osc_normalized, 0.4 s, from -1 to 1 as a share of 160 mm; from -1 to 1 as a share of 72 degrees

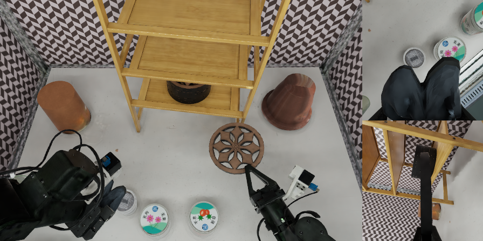R 220 -163 221, 91 41 -3, 7 -21 -98, 9. L 136 177 255, 27 -23 -94, -67 -75 -1, 73. Camera 2 -8 830, 51 1 -86, 1 -100 -1

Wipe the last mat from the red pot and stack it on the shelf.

[-0.013, 0.358, -0.030, -0.039, -0.026, 0.113, 1.00, 0.069, -0.071, 0.009, 0.006, 0.003, -0.002, 0.32]
